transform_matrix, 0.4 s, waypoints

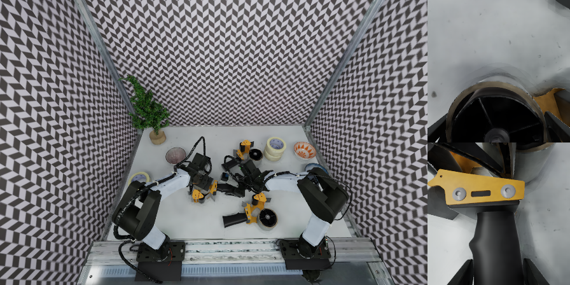R 268 7 33, 11 67 -74, 99 -15 0, 52. L 312 148 53, 39 -12 -91, -46 -89 -7, 94. Camera -115 77 881, 63 0 -78, -1 -100 -1
right matrix: 0.111 0.988 0.105 0.268 0.727 -0.153 0.670 0.007 0.678 0.002 -0.735 0.033; gripper: 0.052
left matrix: 0.801 -0.459 0.386 0.312 -0.448 -0.885 -0.123 0.148 0.398 -0.074 -0.914 0.053; gripper: 0.094

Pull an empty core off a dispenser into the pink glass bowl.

right matrix: 0.111 0.988 0.107 0.269 0.727 -0.154 0.669 0.006 0.678 0.003 -0.735 0.033; gripper: 0.041
left matrix: 0.791 -0.459 0.404 0.317 -0.449 -0.885 -0.127 0.150 0.416 -0.080 -0.906 0.054; gripper: 0.084
